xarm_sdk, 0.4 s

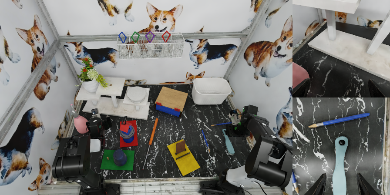R 266 -431 77, 27 -7 -96, -8 -100 5, 51. L 388 355 87, 89 22 -40, 24 -97 2, 91. Camera -129 67 884, 65 -1 -76, -3 -100 -1
right.set_servo_cartesian([265.8, -430.9, 76.9, 176.9, -15.8, -3.8])
right.set_gripper_position(471)
left.set_servo_cartesian([387.7, 355.0, 87.2, 177.6, -66.5, 16.2])
left.set_gripper_position(850)

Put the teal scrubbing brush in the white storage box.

right.set_servo_cartesian([267.2, -432.0, 67.5, 179.5, -14.8, -6.1])
right.set_gripper_position(465)
